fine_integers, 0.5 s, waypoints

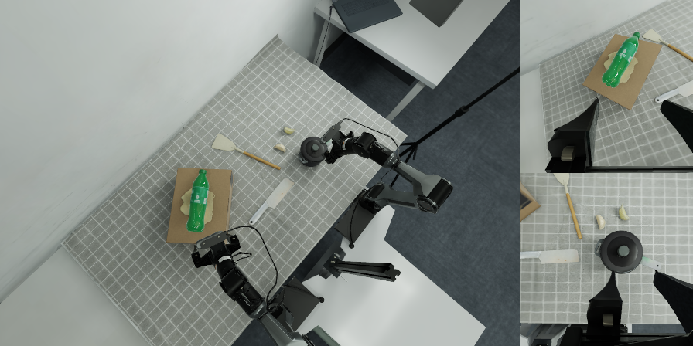R 255 -303 180, 38 -1 -92, 1 -100 2, 64. L 333 260 271, 63 -9 -77, -38 -90 -21, 100. Camera 184 188 1273, 18 -20 -96, -74 -67 0
25489,-30331,18048,30678,223,6103,6352,33280,25952,27129,-28185,6692,-10401,9980

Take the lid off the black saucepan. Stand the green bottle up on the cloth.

30481,-29733,16094,31299,1658,2159,5709,44107,22234,23400,-27623,11519,-7253,9516
